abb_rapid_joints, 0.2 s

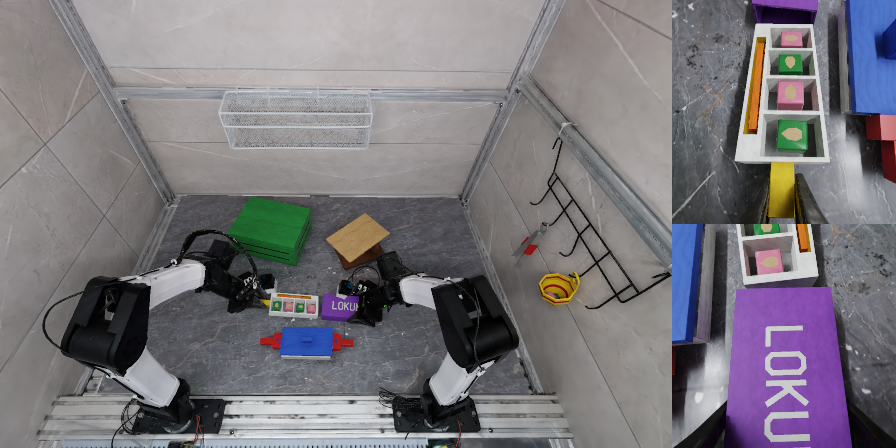R joints 18 96 42 -16 -36 -60, 269 -117 20, 9 65 -76, 99 -11 1, 70. L joints -12 95 51 -37 36 73, 273 142 50, 1 -61 -79, -100 -2 0, 15. Camera -138 -54 877, 65 -1 -76, -1 -100 1
T_ROB_R: MoveAbsJ [17.8,95.8,41.5,-16.0,-36.5,-59.8], vmax, fine, tool0;
T_ROB_R: g_MoveTo 70.1;
T_ROB_L: MoveAbsJ [-12.3,94.6,50.8,-36.8,36.1,73.4], vmax, fine, tool0;
T_ROB_L: g_MoveTo 15.5;

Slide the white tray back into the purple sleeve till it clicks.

T_ROB_R: MoveAbsJ [17.7,96.2,40.9,-16.1,-35.9,-60.1], vmax, fine, tool0;
T_ROB_R: g_MoveTo 60.1;
T_ROB_L: MoveAbsJ [-13.4,95.5,51.7,-36.0,36.0,72.2], vmax, fine, tool0;
T_ROB_L: g_MoveTo 0.0;
